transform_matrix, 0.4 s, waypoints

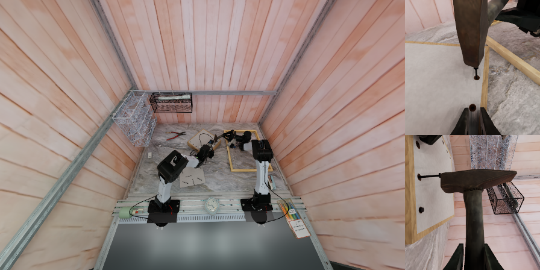R 502 -141 119, 26 97 4, 4 -5 100, 21. L 405 -27 68, 76 -48 -45, -54 -84 -2, 12. Camera -114 66 878, 63 -2 -77, -2 -100 1
right matrix: -0.966 0.040 0.256 0.502 0.254 -0.051 0.966 -0.141 0.052 0.998 0.039 0.119; gripper: 0.021
left matrix: 0.367 -0.543 0.755 0.405 -0.256 -0.839 -0.479 -0.027 0.894 -0.018 -0.447 0.068; gripper: 0.012

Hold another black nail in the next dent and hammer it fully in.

right matrix: -0.965 0.075 0.251 0.495 0.247 -0.053 0.967 -0.139 0.085 0.996 0.032 0.134; gripper: 0.000
left matrix: 0.467 -0.471 0.748 0.390 -0.167 -0.878 -0.448 -0.015 0.868 0.084 -0.489 0.116; gripper: 0.018
